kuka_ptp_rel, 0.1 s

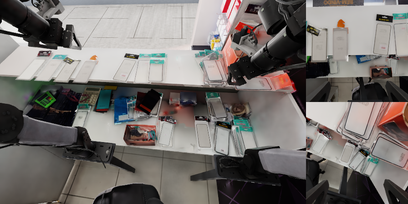R joints 14 74 80 -78 4 -12, 254 -252 134, 30 2 -95, 43 -90 11, 90. L joints 12 77 100 -85 7 11, 274 349 222, 47 -1 -88, -2 -100 0, 89. Camera -83 -8 474, 52 11 -84, 12 -99 -6

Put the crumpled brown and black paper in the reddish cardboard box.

R: PTP_REL {A1 -4.34, A2 0.14, A3 2.25, A4 -0.69, A5 -1.35, A6 -0.48}
R: GRIP(89.5)
L: GRIP(90.2)
